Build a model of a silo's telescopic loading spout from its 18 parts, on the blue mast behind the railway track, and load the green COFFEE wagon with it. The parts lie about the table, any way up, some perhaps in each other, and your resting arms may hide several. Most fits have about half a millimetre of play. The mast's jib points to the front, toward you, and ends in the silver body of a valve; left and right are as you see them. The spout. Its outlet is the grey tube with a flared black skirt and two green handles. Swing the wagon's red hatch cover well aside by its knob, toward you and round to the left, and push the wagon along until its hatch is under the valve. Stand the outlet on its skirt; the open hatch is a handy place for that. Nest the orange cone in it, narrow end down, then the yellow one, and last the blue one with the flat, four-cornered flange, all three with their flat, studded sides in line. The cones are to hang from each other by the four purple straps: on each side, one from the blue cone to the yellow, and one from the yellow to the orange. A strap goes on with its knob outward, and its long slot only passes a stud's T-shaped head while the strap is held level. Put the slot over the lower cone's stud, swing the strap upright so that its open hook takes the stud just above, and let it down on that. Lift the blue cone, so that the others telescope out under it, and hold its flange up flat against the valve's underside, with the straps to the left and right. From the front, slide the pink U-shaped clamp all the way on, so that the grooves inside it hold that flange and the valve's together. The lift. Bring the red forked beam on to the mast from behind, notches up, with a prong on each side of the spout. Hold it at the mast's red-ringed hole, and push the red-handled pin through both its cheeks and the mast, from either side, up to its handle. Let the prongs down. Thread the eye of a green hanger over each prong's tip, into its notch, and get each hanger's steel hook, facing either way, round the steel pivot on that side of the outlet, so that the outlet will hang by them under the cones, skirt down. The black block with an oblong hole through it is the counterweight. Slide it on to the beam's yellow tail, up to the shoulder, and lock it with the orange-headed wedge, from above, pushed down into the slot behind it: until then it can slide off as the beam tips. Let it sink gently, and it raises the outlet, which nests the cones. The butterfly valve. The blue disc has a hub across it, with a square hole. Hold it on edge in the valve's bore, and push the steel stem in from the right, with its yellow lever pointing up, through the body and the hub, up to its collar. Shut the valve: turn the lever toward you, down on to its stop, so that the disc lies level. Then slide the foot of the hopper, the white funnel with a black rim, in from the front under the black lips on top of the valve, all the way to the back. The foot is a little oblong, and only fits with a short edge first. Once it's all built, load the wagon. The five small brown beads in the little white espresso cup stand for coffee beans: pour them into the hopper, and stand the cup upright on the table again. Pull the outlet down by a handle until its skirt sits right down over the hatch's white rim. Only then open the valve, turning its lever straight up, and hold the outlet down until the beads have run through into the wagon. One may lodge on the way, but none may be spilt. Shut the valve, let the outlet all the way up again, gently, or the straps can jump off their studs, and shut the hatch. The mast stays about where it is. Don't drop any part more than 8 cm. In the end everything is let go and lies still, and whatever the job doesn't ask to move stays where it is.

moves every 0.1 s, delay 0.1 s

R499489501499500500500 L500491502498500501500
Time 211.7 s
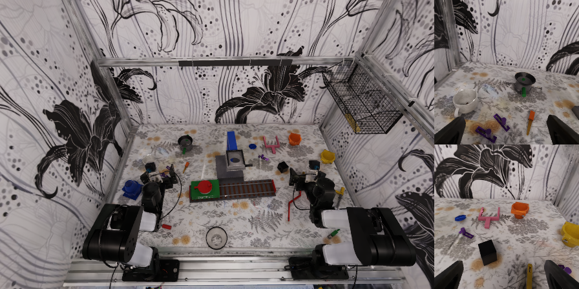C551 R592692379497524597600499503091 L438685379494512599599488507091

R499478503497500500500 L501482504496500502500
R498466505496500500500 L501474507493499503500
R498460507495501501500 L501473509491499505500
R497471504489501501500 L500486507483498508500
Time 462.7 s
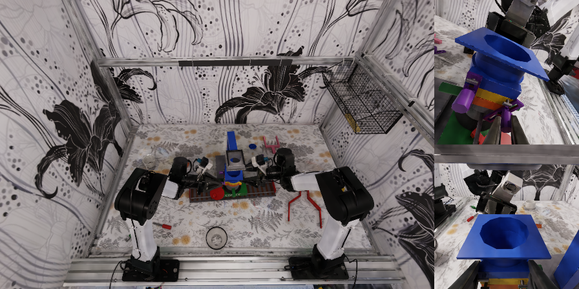C551 R522686368401513499499500600053 L504693362599515498505457410011

R501510499495501498490 L501495500
R501510499495501498490 L501495500
R501510499495501498490 L501496500
R501510499495501498490 L501496500
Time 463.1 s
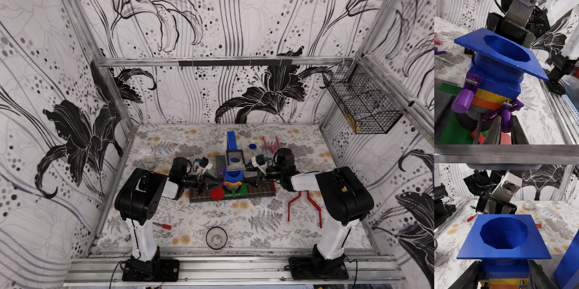C551 R522686368401513499499500600053 L504692362599515499505458409011

R501510499495501498490 L501496499
R500510499495501498490 L500496499
R500510499495501498490 L500497499
R500510499495501498490 L500497499
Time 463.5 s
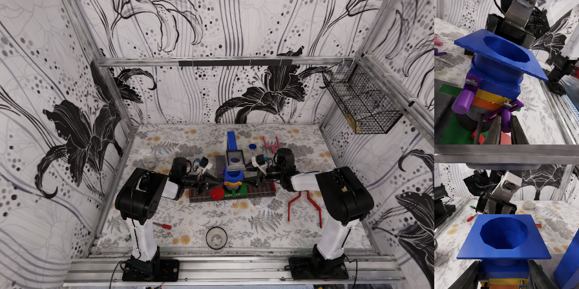C551 R522686368401513499499500600053 L504692362599515499505458409011

R500510499495501498490 L500497500
R500510499496501498490 L500497500
R500510499496501498490 L500497500
R500510499496501498490 L500498500
R500510499496501498490 L500498500
R500510499496501498490 L500498500
R500510499496501498490 L500498500
R500510499496501498490 L500498500
R500510499496501498490
R500510499495501498490
R500510499496501498490
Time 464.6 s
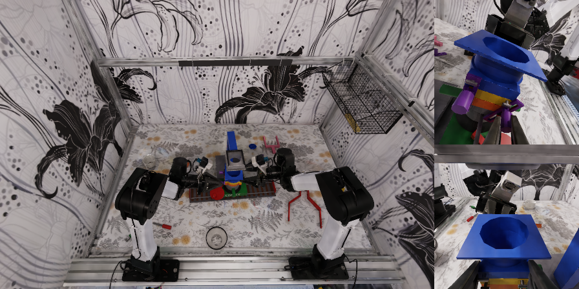C551 R522686368401513499499500600053 L504692362599514499505458409011

R500510499496501498490
R500510499496501498490
R500510499496501498490 L500498500502501500490
R500510499496501498490 L500497500504501500490
R500510499496501498490 L500497500504501500490
R500510499496501498490
R500510499496501498490
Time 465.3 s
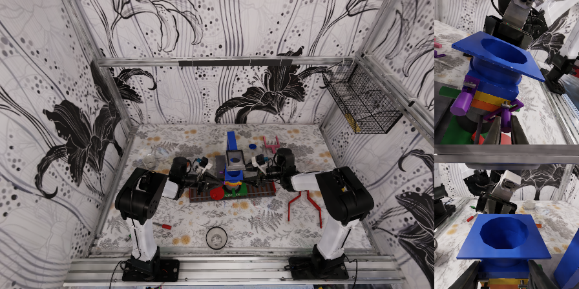C551 R522686368401513499499500600053 L504692362599514498504460408011

R500510499496501498490
R500510499496501498490
R500510499496501498490
R500510499496501498490
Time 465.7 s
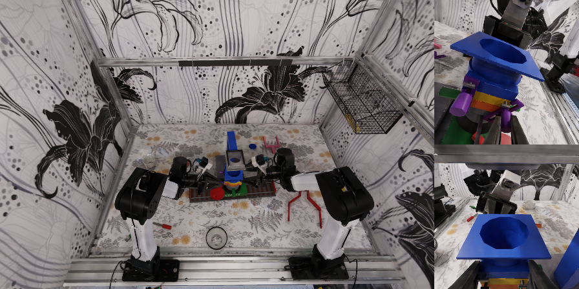C551 R522686368401513499499500600053 L504692362599514498503461408011

R500510499496501498490
R501510499496501498490
R500510499496501498490
R500510499496501498490
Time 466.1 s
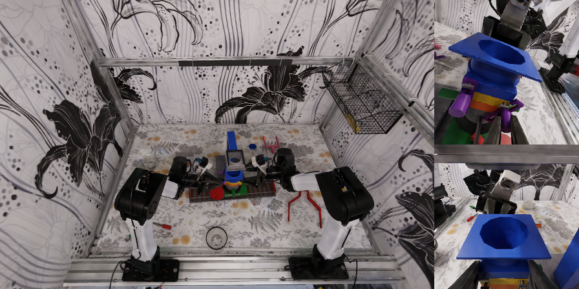C551 R522686368401513499499500600053 L504691362599514497503461408011

R500510499496501498490
R500510499496501498490
R500510499496501498490
R500510499496501498490
R500510499496501498490 L500501501498499500490
R500510499496501498490 L500501501496499500490
R500510499496501498490 L500500501494500500490
R500510499496501498490 L500501501493500500490
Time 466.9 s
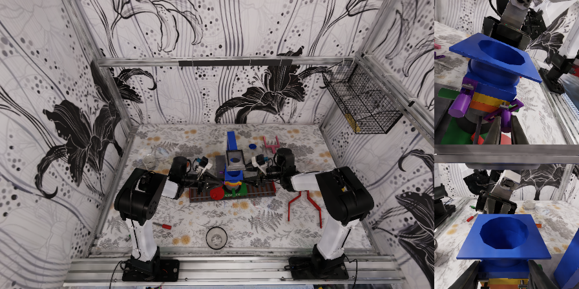C551 R522686368401513499499500600053 L504691362599514497503460408011

R500510499496501498490 L500501501492500500490
R500510499496501498490 L500501502491500501490
R500510499496501498490 L500501502490500501490
R500510499496501498490 L500501502489500501490
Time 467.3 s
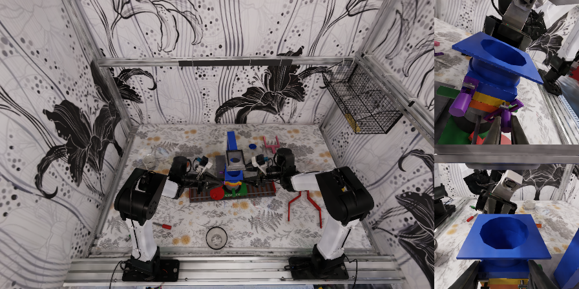C551 R522686368401513499499500600053 L504691362599514496503456410011

R500510499496501498490 L500501502490500500490
R500510499495501498490 L500502502491500500490
R500510499496501498490 L500502502492500500490
R500510499496501498490 L500503502492500500490
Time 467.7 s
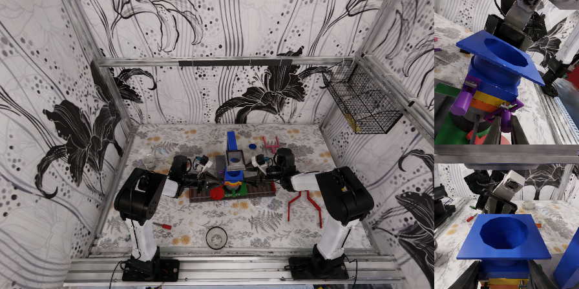C551 R522686368401513500500501600053 L504691362599514495503451413011

R500510498496500498490 L500503502492500500490
R500510498496500498490 L500504502492500500490
R500510498496500498490 L500504502492500500490
R500510498496500498490 L500505503491500500490
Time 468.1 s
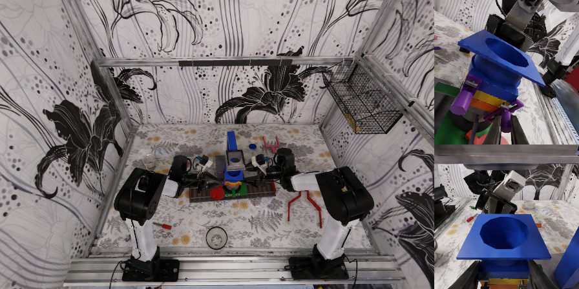C551 R522686368401513500500501600053 L504691362599514495503449414011

R500510498496500498490 L500505503491500500490
R500510498496500498490 L500506503490500500490
R500510498497500498490 L500506503491500500490
R500510498497500498490 L500506503492500500490
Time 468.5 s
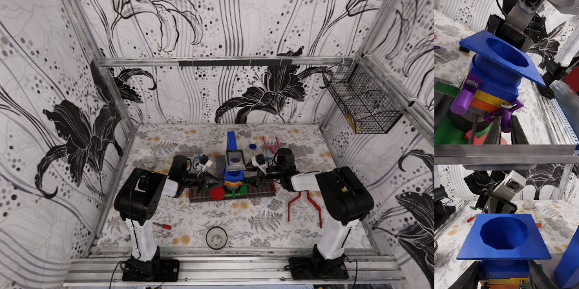C551 R522686368401513500500502600053 L504691362599514495503448415011

R500510498497500498490 L500506503492500500490
R500510498497500498490 L500507502492500500490
R500510498497500498490 L500507502493499501490
R500510498498500498490 L500506501494499501490
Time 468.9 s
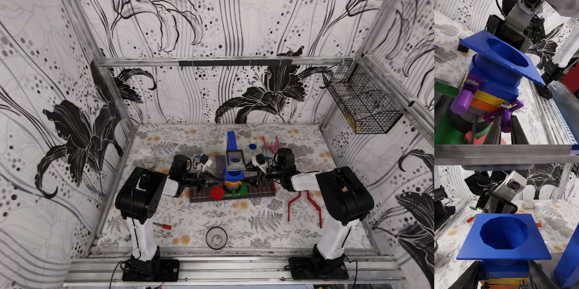C551 R523686368401513500500502600053 L504690362599512493501446416011

R499510498498500498490 L500506501494499502490
R499510497498500498490 L500506500495499502490
R499510497498500498490 L499506500496498502490
R499510497 L499506500496498502490
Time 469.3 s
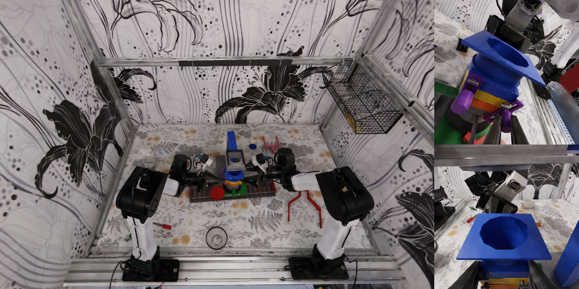C551 R523686368401513500501503600053 L504690362599512493501445417011

R499510497 L499506500496498502490
R499510497 L499506499497498502490
R499511497 L499506499497498502490
R499510497 L499506500497498502490
R499511497 L499506500497498501490
R499510497 L499505500497499501490
R499510497 L499505500496498502490
R499510497 L500506500495498502490
R499510497 L500505501495498502490
R499510497 L500505501494498502490
R499510497 L500505502493498503490
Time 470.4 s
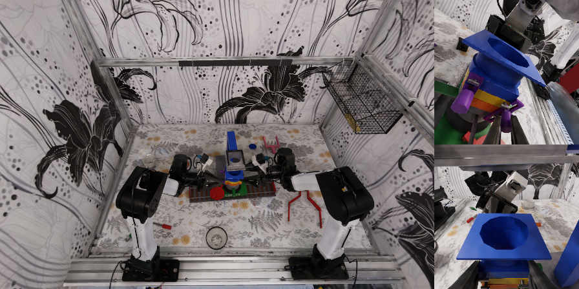C551 R523686368401513500501503600053 L504690362599512493501444417011

R499510497 L500505502492498503490
R499510497 L500505502492498503490
R499510497 L500505503493498503490
R499510497 L500505503494498503490
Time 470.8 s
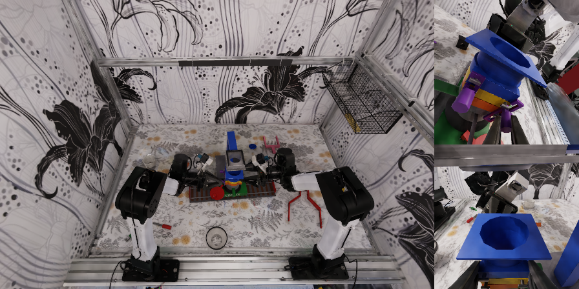C551 R523686368401513500500503600053 L504691362599513492502440420011

R499511497 L500504503496498502490
R500510498497500498490
R500510498497500498490
R500510498496500498490 L501500501503500500490
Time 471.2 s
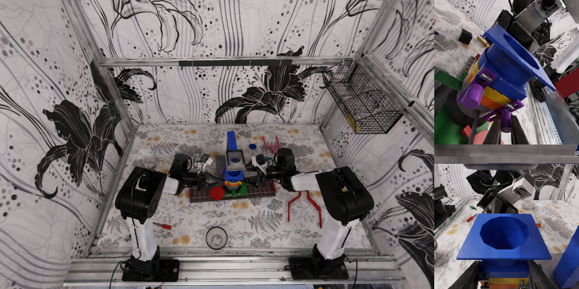C551 R522686368401513500500501600053 L504692363599515493504434425011

R500510498496500498490 L501500501503500500490
R500510498496500498490 L501500501504500500490
R500510498496500498490 L501500501504500500490
R500510498496500498490 L501500501504500500490
R500510498496500498490 L501500501504500500490
R500510498496500498490 L501500501504500500490
R500510498496500498490 L501500501504500500490
R500510498496501498490 L501500501503500500490
R500510498495501498490
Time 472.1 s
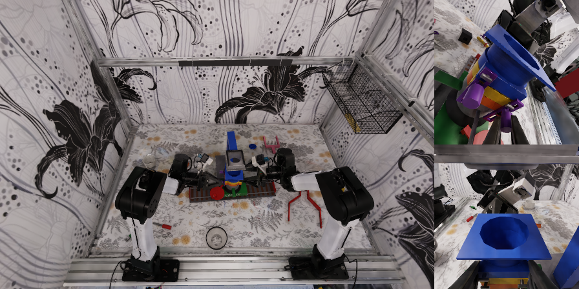C551 R522686368401513500500500600053 L504692363599515493504434425011

R500510498496501498490
R500510498496500498490 L500500501505500500490
R500510498496500498490 L500500501507500500490
R500510498496501498490 L500500501509500500490
R500510498496501498490 L500500500511501501490
R500510498495501498490 L500499500512501501490
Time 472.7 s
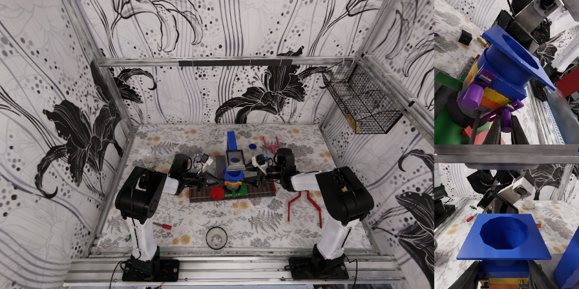C551 R522686368401513500500500600053 L504692363599515493504437423011

R500510498495501498490 L500499500512501501490
R500510498496501498490 L500499499513501500490
R500510498496501498490 L500499499513501500490
R500510498496501498490 L500498499514501500490
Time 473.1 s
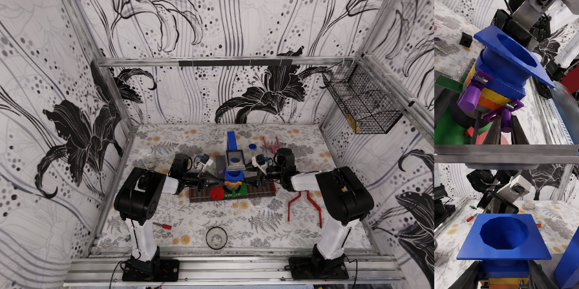C551 R522686368401513500500500600053 L504692363598516494504443418011

R500510499496501498490 L500498499514501500490
R500510499496501498490 L500498499514501500490
R500510499496501498490 L500498498514501500490
R500510498496501498490 L500497498515501500490
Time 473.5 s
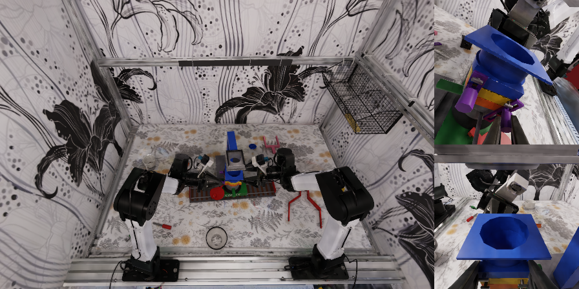C551 R522686368401513499499500600053 L504692363598517494504449414011

R500510499496501498490 L500497498515501500490
R500510499496501498490 L500497499513501500490
R500510499496501498490 L500496499510501499490
R500510499496501498490 L500496499509501499490
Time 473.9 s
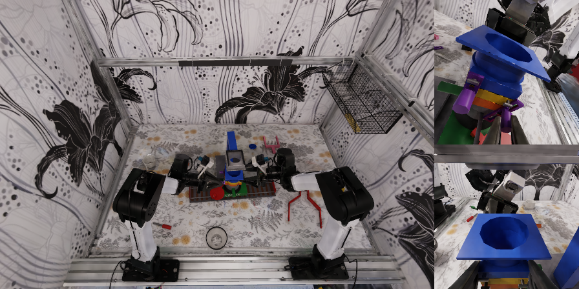C551 R522686368401513499499500600053 L504692362598519495504455411011

R500510499496501498490 L500496499508501499490
R500510499496501498490 L500496499508501499490
R500510499496501498490 L500496499507501499490
R500510499496501498490 L500496499507501499490
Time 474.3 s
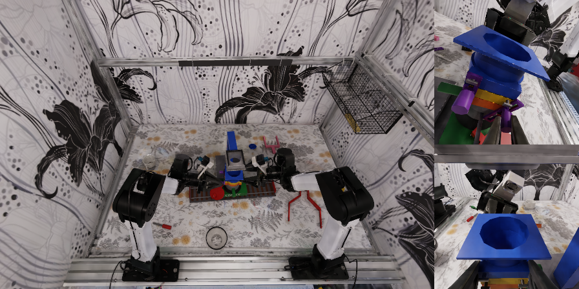C551 R522686368401513499499500600053 L504692362598519495504457410011

R500510499496501498490 L500496499505501499490
R500510499496501498490 L500496500504501498490
R500510499496501498490 L500496500502501498490
R500510499496501498490 L500496500
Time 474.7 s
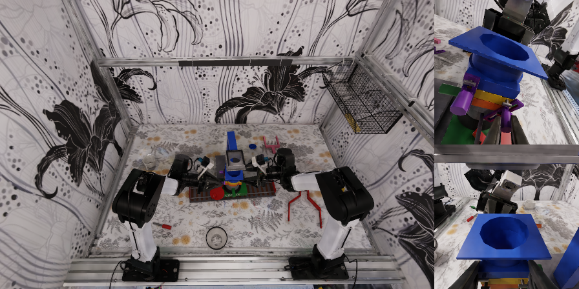C551 R522686368401513499499500600053 L504692362598519496504461408011

R500510499496501498490 L500496500
R500510499496501498490 L500496500
R500510499496501498490 L500496499
R500510499496501498490 L500496499
R500510499496501498490 L500496499
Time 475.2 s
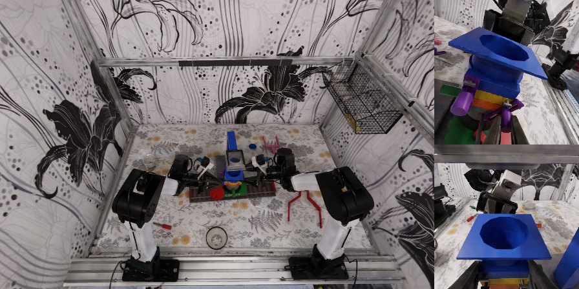C551 R522686368401513499499500600053 L504692362598519497504462408011

R500510499496501498490 L500495499
R500510499496501498490 L500495499
R500510499496501498490 L500495500
R500510499496501498490 L500496500
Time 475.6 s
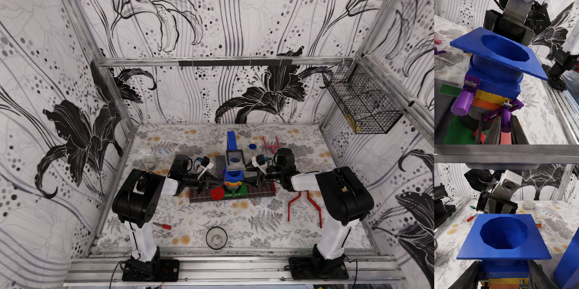C551 R522686368401513499499500600053 L504692362598519497505461408011

R500510499496501498490 L500496500
R500510499496501498490 L500496500
R500510499496501498490 L500496500
R500510499496501498490 L500496500
R500510499496501498490 L500496500
R500510499496501498490 L500496500
R500510499496501498490 L500496500
R500510499496501498490 L500496500
R500510499496501498490 L500496500
R500510499496501498490 L500497500
R500510499496501498490 L500497500
R500510499496501498490 L500497500
R500510499496501498490 L500498500
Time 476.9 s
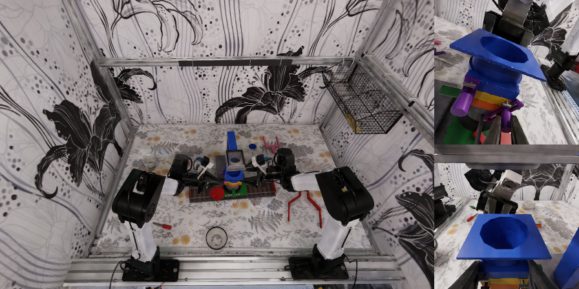C551 R522686368401513499499500600053 L504692362598518496504461408011

R500510499496501498490
R500510499496501498490
R500510499496501498490 L500499501499499500490
R500510499496501498490 L500499501497500500490
R500510499496501498490 L500499501495500499490
R500510499496501498490 L500499501494500499490
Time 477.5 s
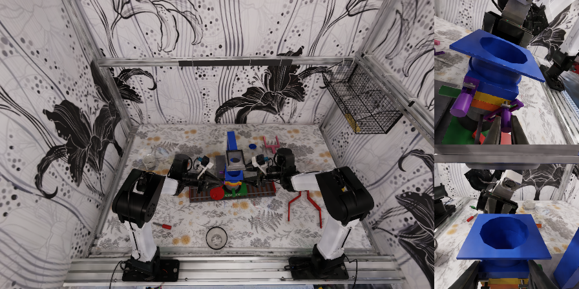C551 R522686368401513499499500600053 L504691362598518496503460409011

R500510499496501498490 L500500501493500499490
R500510499496501498490 L500500501493500499490
R500510499496501498490 L501500501492500499490
R500510499496501498490 L500500502492501499490
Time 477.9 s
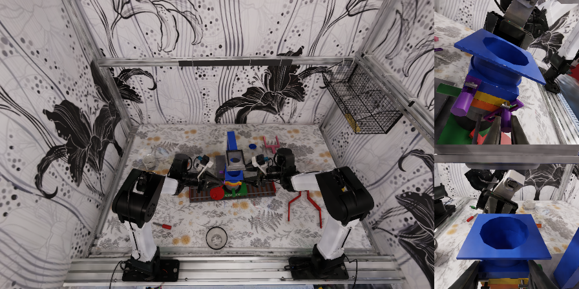C551 R522686368401513499499500600053 L504691362598518495504454411011

R500510499496501498490 L500501502493501499490
R500510499496501498490 L500501502494501499490
R500510499496501498490 L500502501495501499490
R500510498496501498490 L500503502496501499490
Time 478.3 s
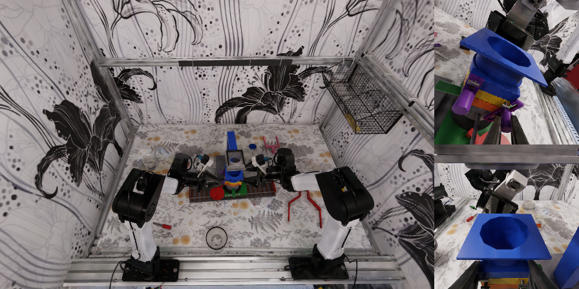C551 R522686368401513500500500600053 L504691362598517494504448414011

R500510498496501498490 L500503502496501499490
R500510498496500498490 L500503501496501499490
R500510498496500498490 L500504501495501499490
R500510498496501498490 L500504501495501499490
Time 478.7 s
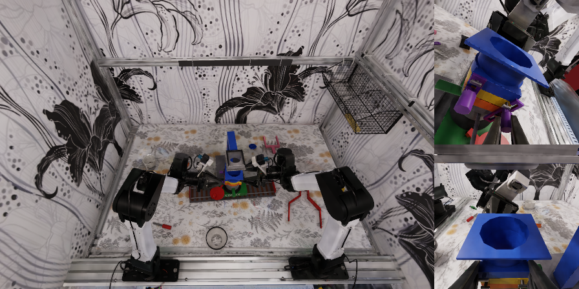C551 R522686368401513500500500600053 L504691362598517493504446416011

R500510498496501498490 L501504501495501499490
R500510498496501498490 L501505500496500500490
R500510499496501498490 L501505500
R500510498496501498490 L501505500
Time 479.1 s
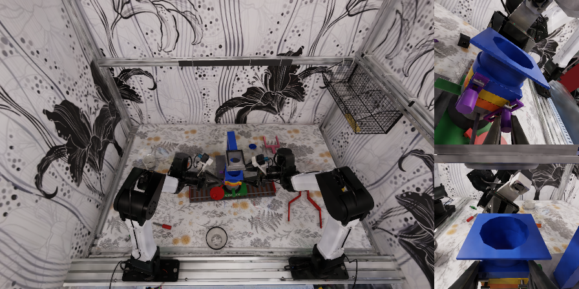C551 R522686368401513500500500600053 L504691363598516492503442418011

R500510498496500498490 L501505500
R500510498496500498490 L501505500
R500510498496500498490 L500505500
R500510498496501498490 L500505500
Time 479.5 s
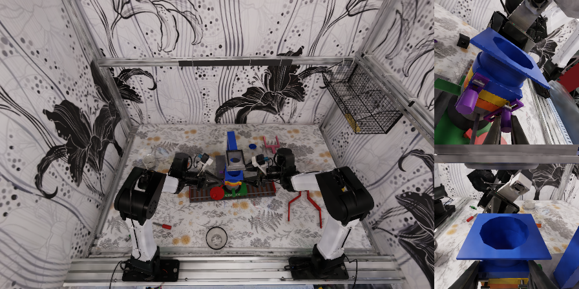C551 R522686368401513500500500600053 L504691363599515492502442418011

R500510498496501498490 L500504500
R500510498496501498490 L500504500
R500510499496501498490 L500504500
R500510498496500498490 L500504500
R500510498496501498490 L500504500
R500510499496501498490 L500503500
R500510499496501498490 L500503500
R500510498496500498490 L500502500
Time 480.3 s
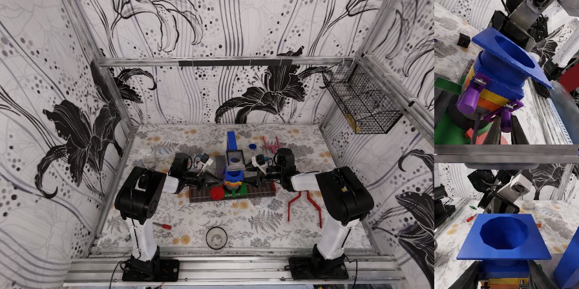C551 R522686368401513500500500600053 L504692363599515492502442419011

R500510498496501498490
R500510499496501498490
R500510499496501498490 L500500500495500500490
R500510498496501498490 L500499500491500500490
R500510498496501498490 L500499501488500500490
R500510499496501498490 L500499501486500500490
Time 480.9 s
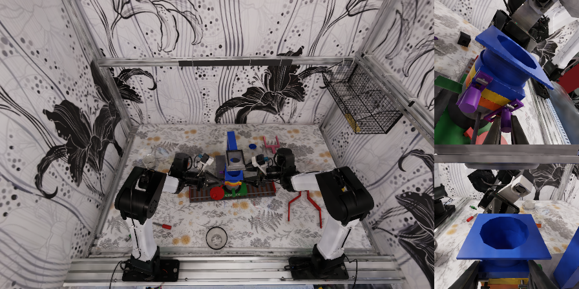C551 R522686368401513500500500600053 L504692363598515492503439421011

R500510499496501498490 L500498501485500500490
R500510499496501498490 L500498501485500500490
R500510499496501498490 L500499501485500500490
R500510499496501498490 L500499502485500500490
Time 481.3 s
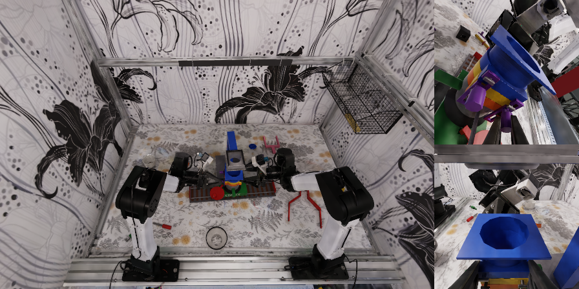C551 R522686368401513500500500600053 L504692363598514490503430429011

R500510498496501498490 L500499502485500500490
R500510499496501498490 L500498502486500500490
R500510498496501498490 L500498501490500500490
R500510499496501498490 L500498501494500500490
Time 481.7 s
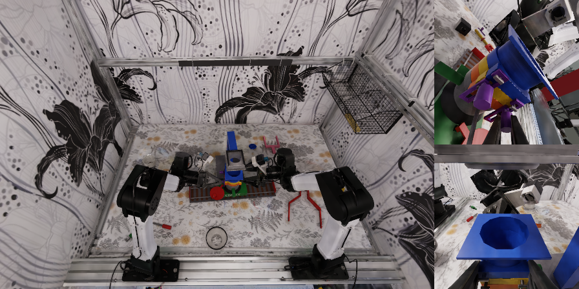C551 R522686368401513500500500600053 L504692363598513488503421439011

R500510499496501498490 L500499501497500500490
R500510499496501498490 L500501501
R500510499496501498490 L500502501
R500510499496501498490 L500503501499500500490
